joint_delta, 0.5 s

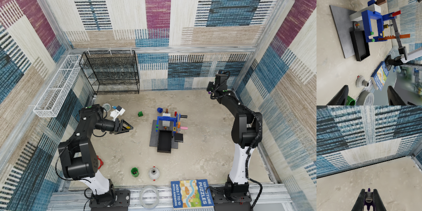R joints 0 122 100 -9 10 13, 619 -333 184, 84 -17 -51, -27 -96 -12, 12. L joints 9 96 75 -78 59 27, 297 207 195, 6 -85 -52, -25 -52 82, 56. Camera -112 48 915, 62 0 -79, -3 -100 -2

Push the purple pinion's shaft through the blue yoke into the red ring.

R544520622364428534488 L500500500500500500499
